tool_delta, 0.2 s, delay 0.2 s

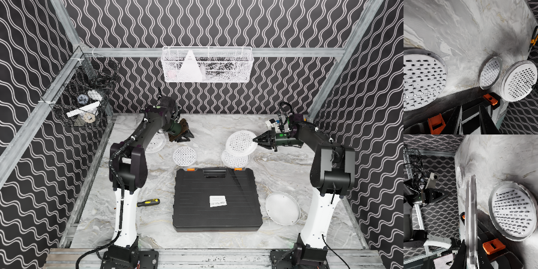R 245 744 577, -91 36 20, 37 93 -3, 11. L -54 743 598, 61 78 15, 75 -63 21, 25. Camera 879, 0 77 64, 100 0 0

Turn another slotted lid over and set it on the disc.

R490505503502496507489 L500500500500500500498
